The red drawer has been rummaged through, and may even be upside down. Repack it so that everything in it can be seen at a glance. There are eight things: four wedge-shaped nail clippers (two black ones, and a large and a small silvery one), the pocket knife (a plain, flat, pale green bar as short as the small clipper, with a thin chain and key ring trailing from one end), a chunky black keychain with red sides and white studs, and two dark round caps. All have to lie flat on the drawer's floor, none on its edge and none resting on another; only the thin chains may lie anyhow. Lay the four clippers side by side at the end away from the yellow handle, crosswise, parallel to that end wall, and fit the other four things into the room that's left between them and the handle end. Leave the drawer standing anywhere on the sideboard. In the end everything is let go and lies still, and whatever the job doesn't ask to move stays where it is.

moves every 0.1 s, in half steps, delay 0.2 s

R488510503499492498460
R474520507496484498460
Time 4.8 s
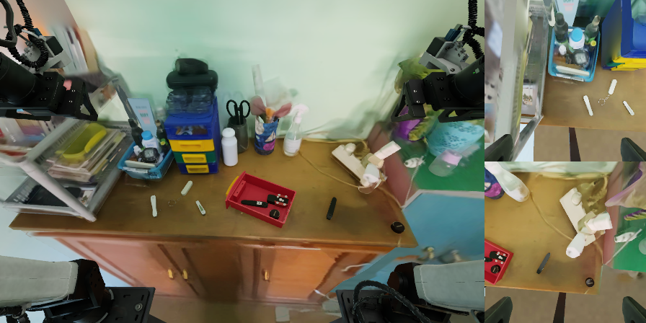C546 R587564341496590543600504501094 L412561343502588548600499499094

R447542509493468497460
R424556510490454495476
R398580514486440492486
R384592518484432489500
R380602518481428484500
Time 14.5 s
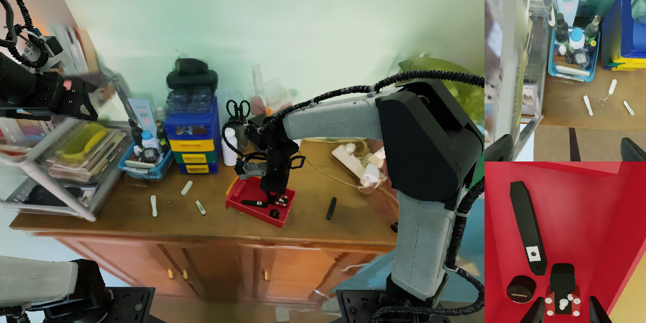C546 R521631342503600497530502595038 L412561343502588548600499499094

R501492494
R499488498
R499484498
R499484498
R501484497
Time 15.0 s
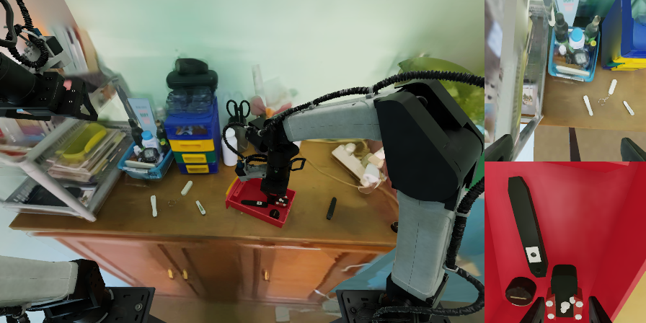C546 R522632342503600497530502595038 L412561343502588548600499499094

R501484497
R500484496
R500484496
R500484496
R500484496
R501484494
R502484496
R502484496
R502486496
R502486496
R502488496
R502492496
R502500496
R501508497
R498512501
R497516502
R496514505
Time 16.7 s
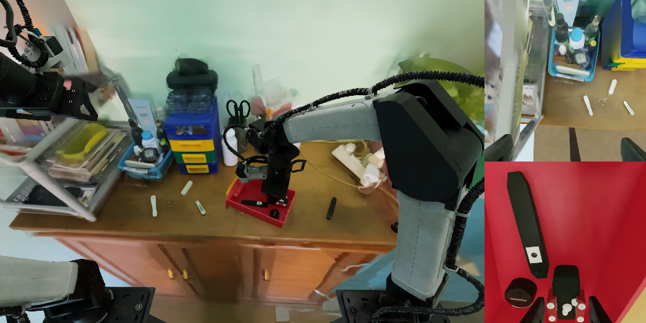C546 R522633341503600496530503595038 L412561343502588548600499499094

R495514503
R496510505
R497508502
R498508501
R500508500
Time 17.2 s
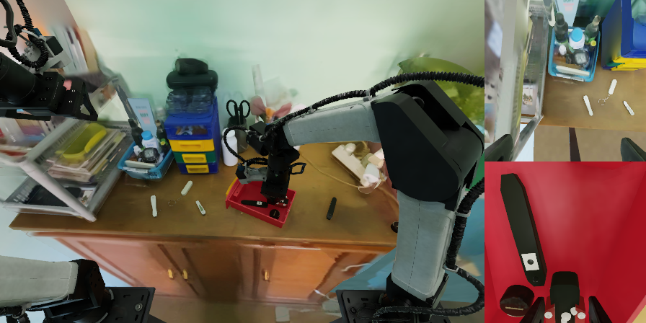C546 R522635341502600498530502595038 L412561343502588548600499499094

R500508500
R499508498
R500506500
R500506500
R499506498
R499506498
R501506497
R500506500
R500506500
R500512500
R500518500
R500520500
R501522497
R500518500
R500516500
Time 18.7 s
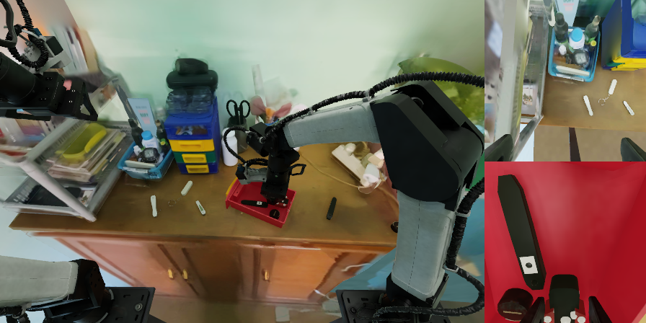C546 R522635341502600498530501595038 L412561343502588548600499499094

R500514500
R500514500
R500514500
R499514498
R502514499
R502514499
R501514497
R501514497
R501514497
R502514499
R501514497
R502518496
R502522496495500496500
R504522495495500496500
R502518496
R501514497
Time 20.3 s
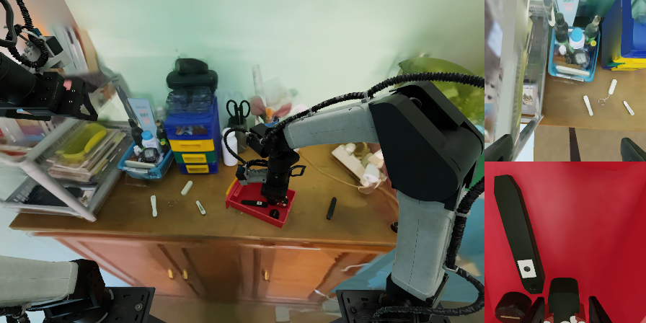C546 R522637341501600498530501595038 L412561343502588548600499499094

R502514499
R501514497
R501514497
R501514497
R501514497
R501514497
R502512499
R501506502
hold
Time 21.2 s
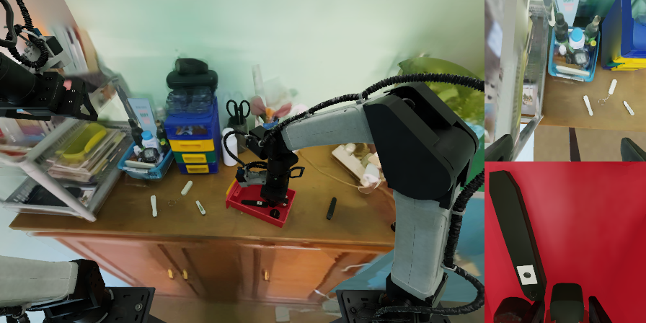C546 R522638341503600497529502596038 L412561343502588548600499499094

hold
R499498503501500502481
R498494504501500502481
R499494503501500502489
R499494503501500502495
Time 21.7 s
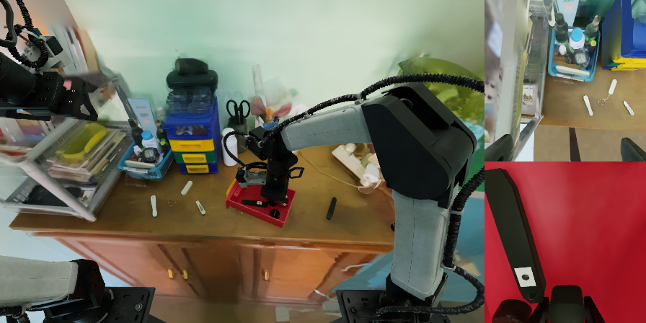C546 R522638341503600497529502596027 L412561343502588548600499499094

R499494503501500502495
R499494503501500502495
R499494503501500502505
R499494503
R499494503
R499494503
R499494503
R499494503
R498494501
R498494501
R498494501
R500474500
R501454497
R502444496
R502432496
R498428497501472502500
R494430494500444500500
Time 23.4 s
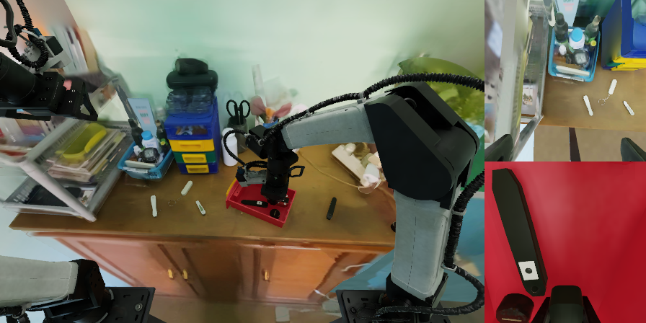C546 R522636341503600497529502596024 L412561343502588548600499499094

R486456490496422498500
R475480483494408494500
R464492480494400494500
R460500480493396493500
R461508487493396493500
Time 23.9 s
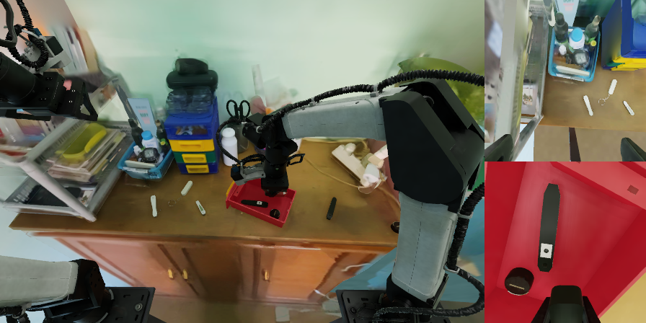C546 R519628342502600500496500600024 L412561343502588548600499499094

R465510493492396491500
R467508500493396493500
R466504507493396493500
R471508506493404493500
R474514504493410493500
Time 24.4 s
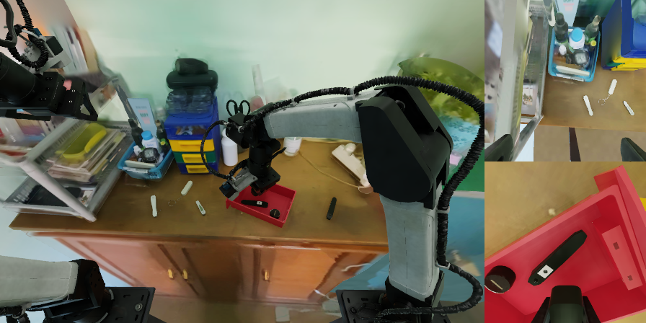C546 R510629344501600502439499579024 L412561343502588548600499499094

R485528495495436492500
R490540492496458493500
R497540488494476494500
R498542489494486494500
R498542489494490494500
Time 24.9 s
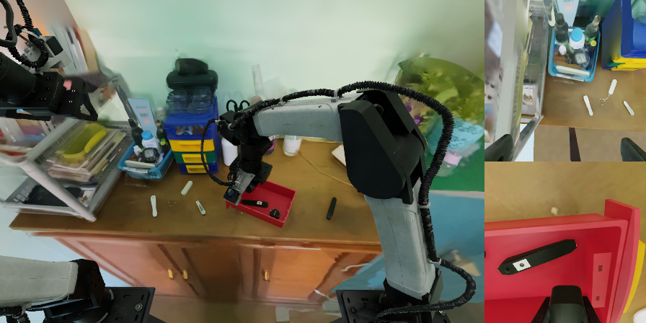C546 R505629348501600504413498549024 L412561343502588548600499499094

R498542489494492494500
R500542488492492495500
R500542488492494495500
R500542488492494495500
R500542488492494495500
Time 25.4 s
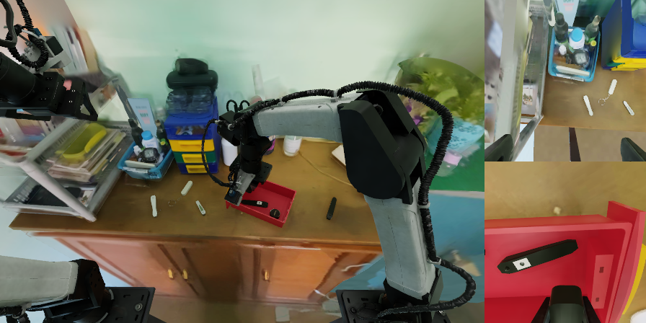C546 R505629348501600504412499547024 L412561343502588548600499499094

R500542488492494495500
R500542488492494495500
R500542488492494495500
R502542487492494495500
R502540487492496495500
R502540487492496495500
R500540488492496495500
R500500500500500500500
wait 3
R497506499499498498500
R498512497497496499500
R498520497496496498500
R499530494493494497500
R499538494493494497500
R499548494493494497500
R499552494493494497500
R500556493493496497500
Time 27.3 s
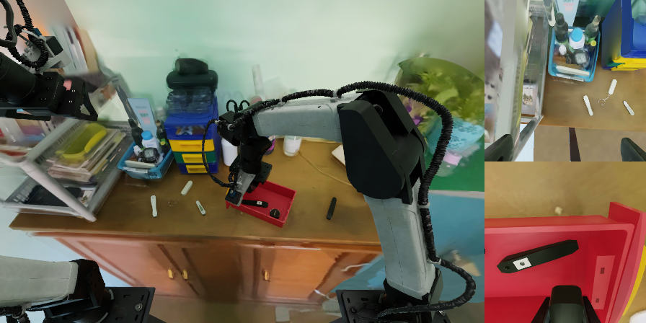C546 R505629348501600504411499546024 L412561343502588548600499499094

R500556493493496497500
R500554493493496497500
R500552493492496495500
R500550493492496495500
R500550493492496495500
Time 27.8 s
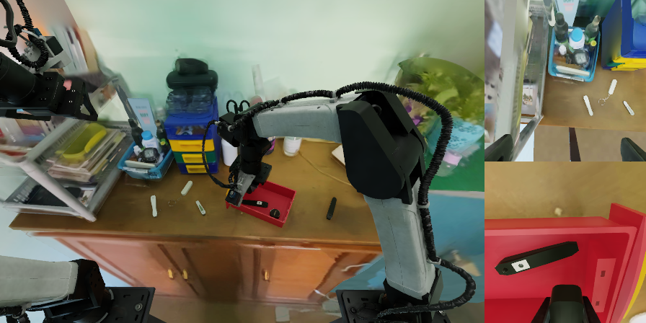C546 R505630348501600504411499545024 L412561343502588548600499499094

R501548494492498495500
R501548494492498495500
R503546493493498497500
R503544493493498497500
R503544493493498497500
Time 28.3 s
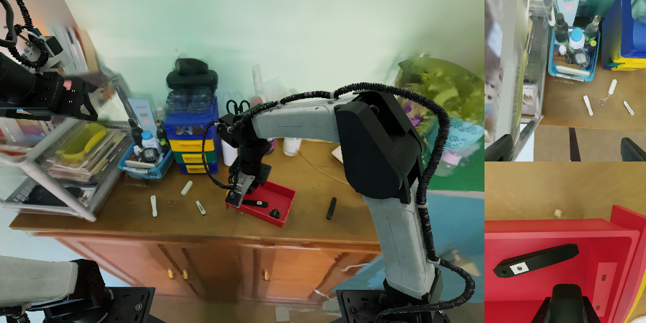C546 R505631347501600504410499544024 L412561343502588548600499499094

R503542493493498497500
R503542493492498495500
R503542493492498495500
R503540493492498495500
R503538493493498497500
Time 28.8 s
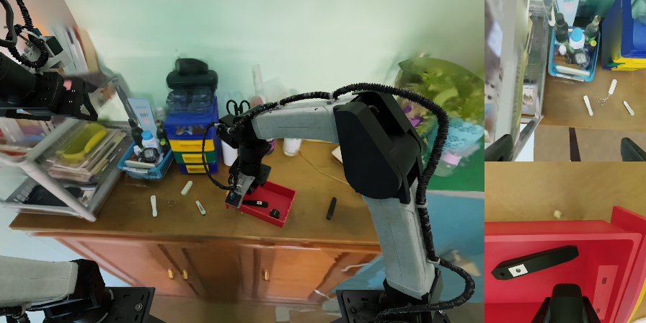C546 R505631347501600504410499544024 L412561343502588548600499499094

R503538493493498497500
R503538493493498497500
R503538493493498497500
R503538493493498497500
R503536493493498497500
R503536493493498497500
R503536493493498497500
R503538493493498497500
R503538493493498497500
R501514494493498497500
R500490496493498497500
R499480491493498497500
R500470488493498497500
R506470482492498495500
R506472482492498495500
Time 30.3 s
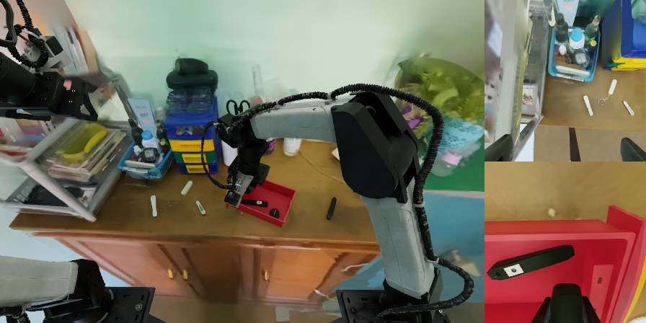C546 R504631348500600505410498544024 L412561343502588548600499499094

R507484481492498495500
R507492484493498497500
R507502484493498497500
R506508482493498497500
R506514482493498497500
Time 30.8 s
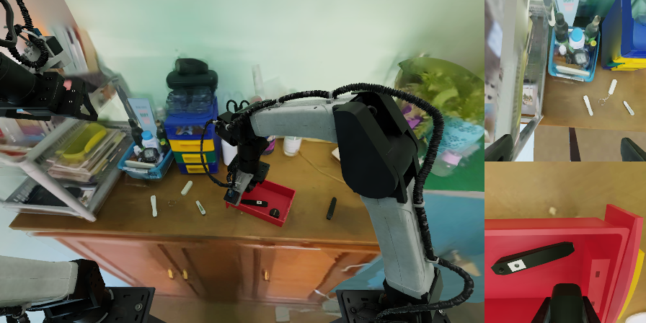C546 R504630348501600504410499544024 L412561343502588548600499499094

R505520485493500497500
R502514487
R500510488
R502508487
R502506487
R503506486
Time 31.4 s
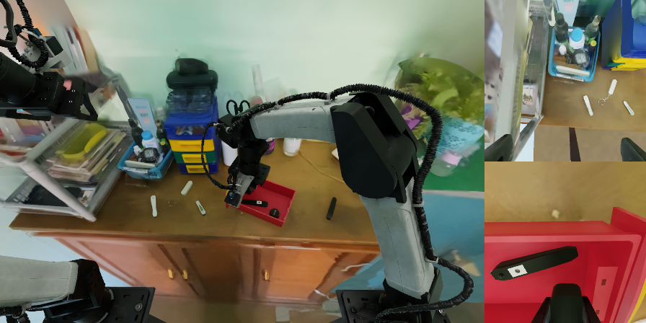C546 R504632348501600504410499544024 L412561343502588548600499499094

R502506487
R503506486
R503506486
R502506487
R503506486
R503506486
R503506486
R502506487
R502502485
R503496482
R502496480
R503496479
R503500479
R504502483
R502504487
R500508488
R500512488
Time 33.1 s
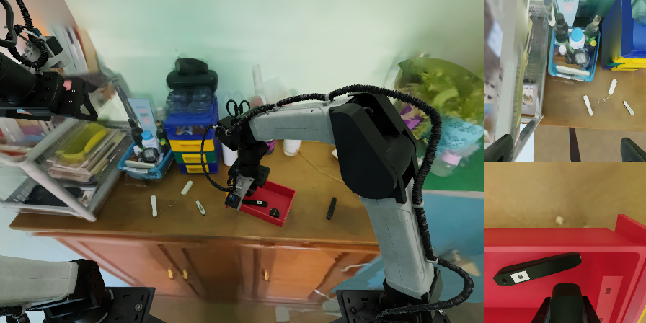C546 R504632347502600503410501543024 L412561343502588548600499499094

R498514489
R497510492
R497506492
R499506491
R499504491
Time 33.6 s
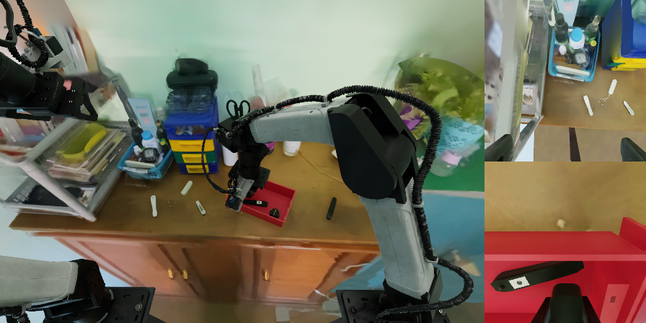C546 R505634346502600503410500543024 L412561343502588548600499499094

R499504491
R499504491
R499504491
R499504491
R499502491
R500500493
R501500494
R502500496
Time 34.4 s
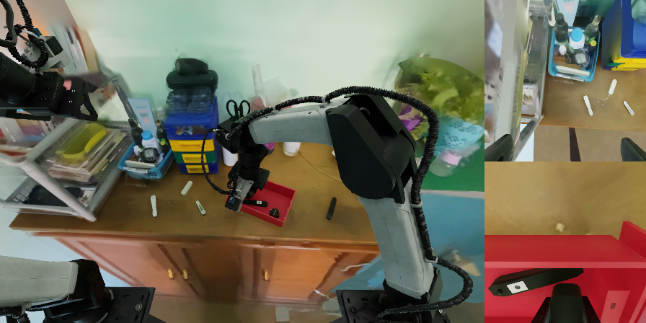C546 R504635346502600502410501543024 L412561343502588548600499499094

R502500496
R502500496
R502500496
R502498496
R502498496
R502498496
R503500498
R503500498
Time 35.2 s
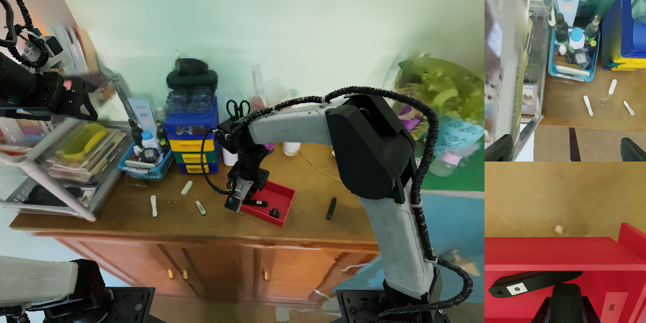C546 R504635346502600502410501544024 L412561343502588548600499499094

R507498507
R512498519
R512500519
R510502520
R510510515
R508516514
R505520508
R505524504
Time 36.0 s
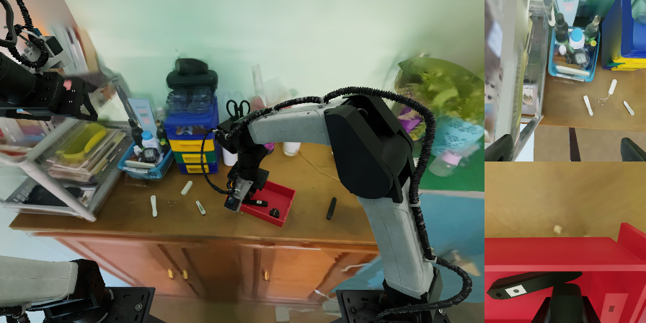C546 R504635346502600501410501544024 L412561343502588548600499499094

R504524502
R504524502
R505524504
R506524506
R506524506
R506524506
R506524506
R506524506
R507524503
R507524503
R507524503
R507522503
R507524503
R507522503
R507522503
R508502505
R509482506
R512482516
R518482524
R516484525
R518488524
R516490518
R508490514
R507494512
R508500514
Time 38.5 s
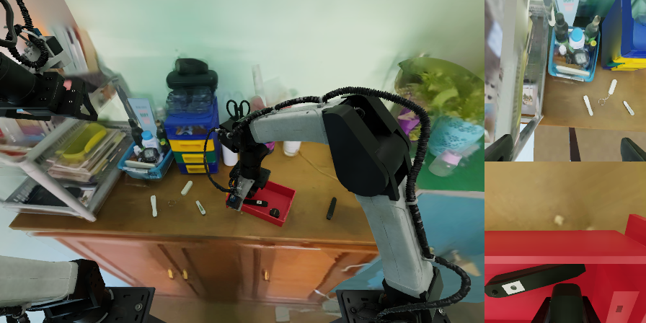C546 R505636347502600501410502544024 L412561343502588548600499499094

R507506512
R506510513
R500508504
R496508498
R496508498
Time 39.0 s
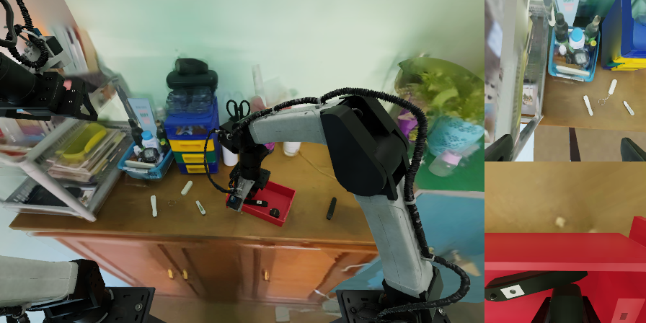C546 R505637347502600500410502544024 L412561343502588548600499499094

R498508501
R498508501
R500508500
R498508501
R498508501
R500508500
R500508500
R498508501
R498508501
R500508500
R498508501
R498508501
R496502498
R493498493
R492498491
R492500491
R493500493
R493502493
R493502493
R493500493
R493500493
R493502493
R493502493
R493500493
R493502493
R493500493
R493502493
R493500493
R493500493
R493502493
R493500493
R494494490
R492488486
R492488486
R492488486
R492490486
R493492488
R495494492
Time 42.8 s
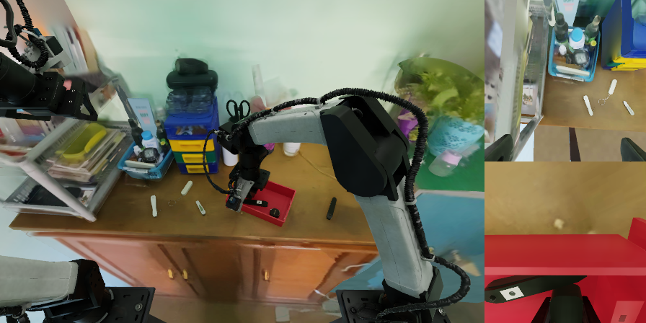C546 R505637347503600501411502545024 L412561343502588548600499499094

R497496495
R496496493
R496496493
R497496495
R496496493
R496496493
R496496493
R496496493
R496496493
R497496495
R497496495
R496496493
R496496493
R497496495
R497496495503496501514
R496496493501496502505
R495492496
R492486503
R497486502
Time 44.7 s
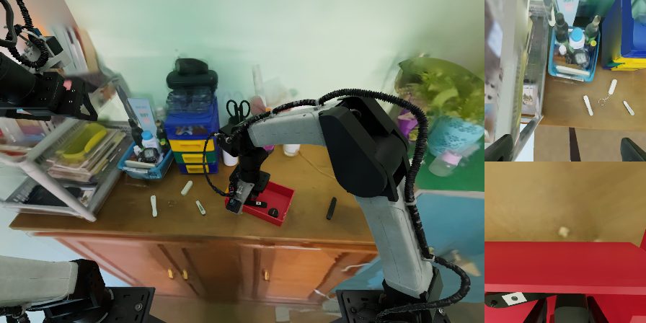C546 R505638346503600500410503544032 L412561343502588548600499499094

R497488502
R497486502
R497486502
R497486502
R497486502
R497486502
R497488502
R497488502
R497488502
R497488502
R497488502
R497488502
R497488502
R497488502
R497488502
R497460502504500502500
R497432502505500504500
R502414499504504502500
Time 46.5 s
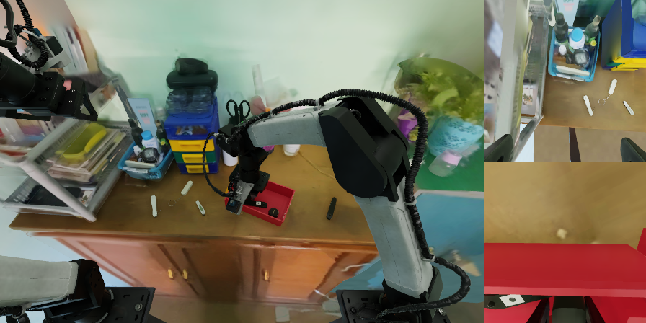C546 R505638346503600500410502543029 L412561343502588548600499499094

R505406497503506501500
R514410492498548497500
R519418486495588492500
R520428483494614494500
R520434483495626496500
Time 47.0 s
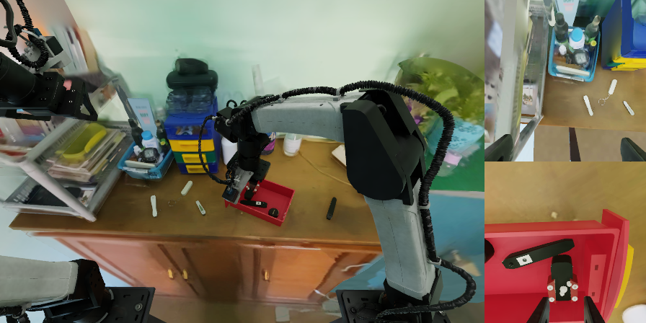C546 R503625347500600503414498551029 L412561343502588548600499499094

R527456476497628495500
R529474475498630497500
R532494473499632498500
R537512468497636499500
R523530481502602499500
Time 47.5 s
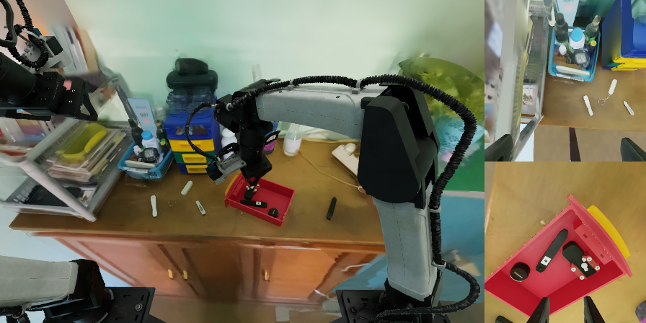C546 R506616342502600500467501594029 L412561343502588548600499499094

R508540497506566501500
R497538507507536503500
R498532508507522503500
R496518512507514503500
R494510513507510503500
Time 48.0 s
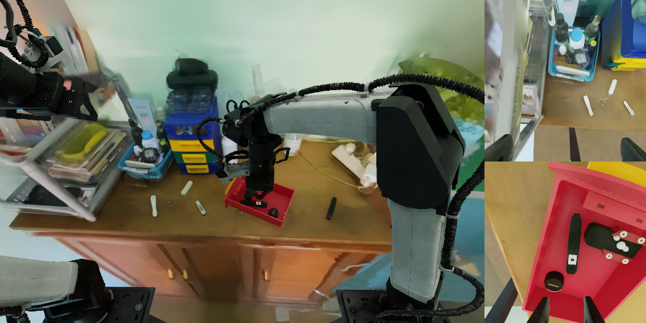C546 R511622336505600495513505599029 L412561343502588548600499499094

R494504513507508503500
R496504512506508501500
R497502511506508501500
R496502509506508501500
R497504511506508501500
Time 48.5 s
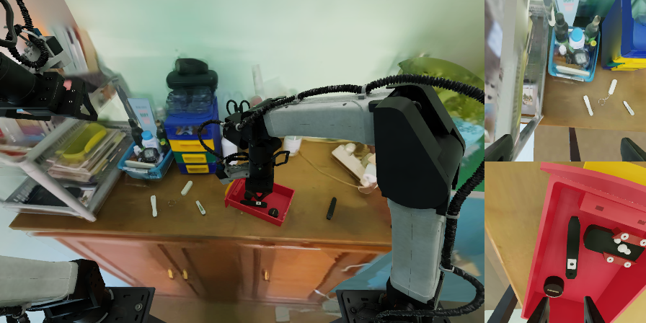C546 R511624336504600495515504599029 L412561343502588548600499499094

R497504511506506501500
R496504509506506501500
R498502508506506501500
R498502508506506501500
R498502508506506501500
R498502508506506501500
R498502508506506501500
R498500508504506500500
R498498508504504500500
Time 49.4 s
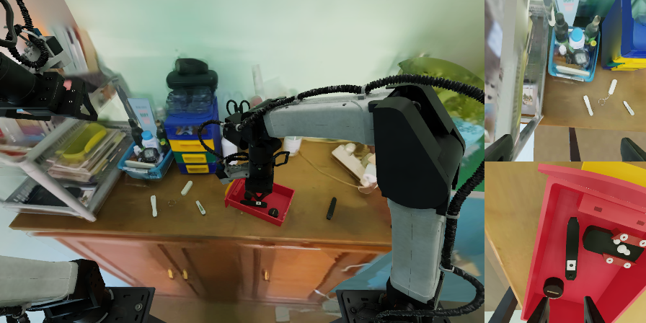C546 R511624337504600496516504599029 L412561343502588548600499499094

R500498507
R500498507
R500498507
R501498506
R501498506
R501498506
R501498506
R501498506
R501498506
R501498506
R496510512506500501500
R488522519509502504500
R487546517509502504500
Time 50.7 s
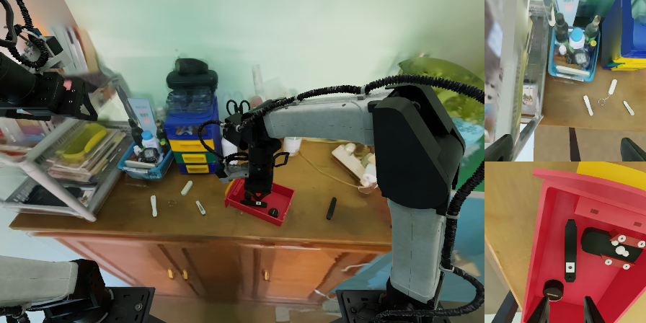C546 R510624337503600497518503598029 L412561343502588548600499499094

R490566514506502501500
R497572507
R499572503500500496500
R504564500496500493500
R507556496495500492500
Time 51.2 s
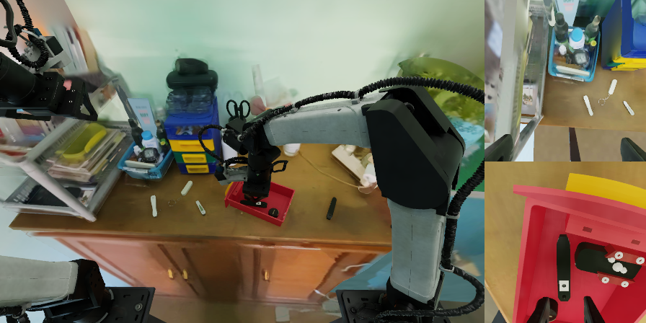C546 R508630339499600501518499598029 L412561343502588548600499499094

R507546496495500492500
R507540493494500494500
R506538494493500493500
R507536493493500493500
R507534493493500493500
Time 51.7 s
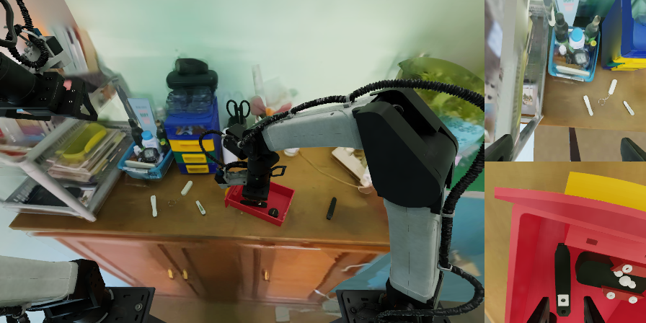C546 R508633339499600501518499598029 L412561343502588548600499499094

R507534493493500493500
R507534493493500493500
R508534495493500493500
R508534495493500493500
R507528496496500493500
R505520497
R505520497
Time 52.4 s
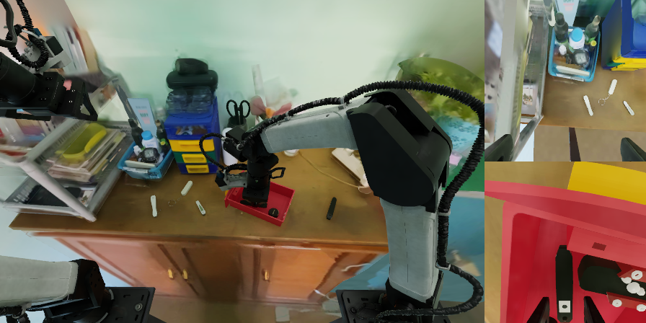C546 R508635338500600500518500598029 L412561343502588548600499499094

R505520497
R505520497
R506520494
R506520494495500496500
R506518494
R505516497
R505516497
R505514497
R505514497
R505514497
R505514497
R505514497
R505514497
R505512497
R503506498
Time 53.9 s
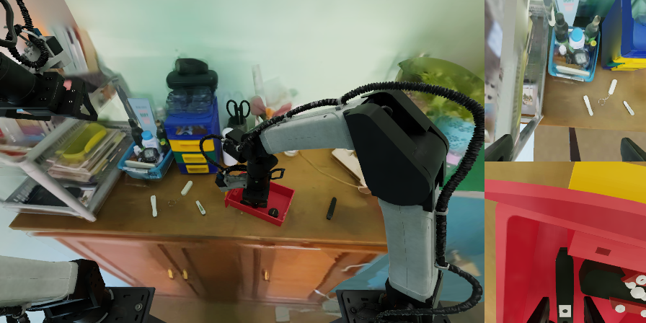C546 R509637338501600499518501598029 L412561343502588548600499499094

hold
hold
hold
R503502501500500500480
R502502499500500500480
R502502499500500500490
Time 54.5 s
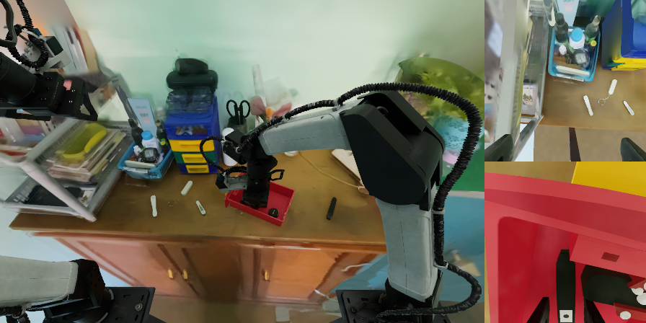C546 R509638338502600498518501598025 L412561343502588548600499499094

hold
hold
hold
R502500499500500500505
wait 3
R505480497
R507458496499500498500
R507446493
R509434492
R507422496500510500500
R499414503504520502500
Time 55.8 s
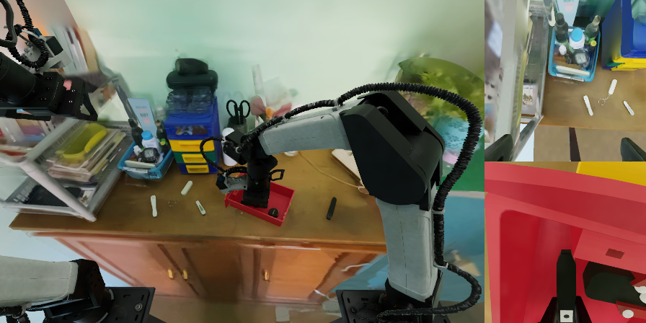C546 R510637337503600497518502598014 L412561343502588548600499499094

R495414508505556504500
R495420508506588506500
R509438504504606502500
R523450502502614499500
R524454504503614501500
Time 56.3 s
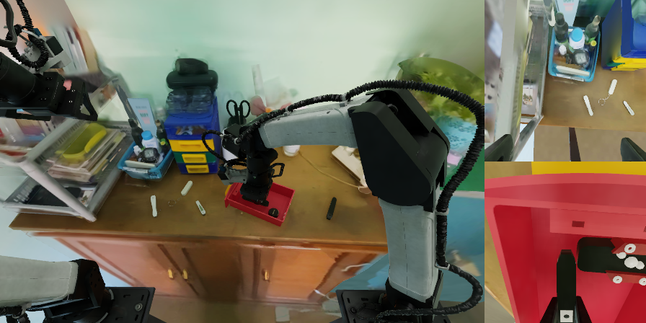C546 R510632337504600495543502590014 L412561343502588548600499499094

R521454503503614501500
R516456514507614507500
R510458520509614511500
R511460517509612511500
R507460519509612511500
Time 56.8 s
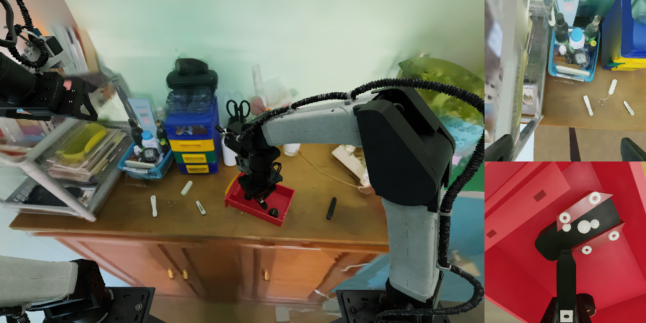C546 R511631337503600494589500545014 L412561343502588548600499499094

R509462518509626511500
R509464518510638513500
R510486515508606509500
R505504516504568507500
R502514518504536507500
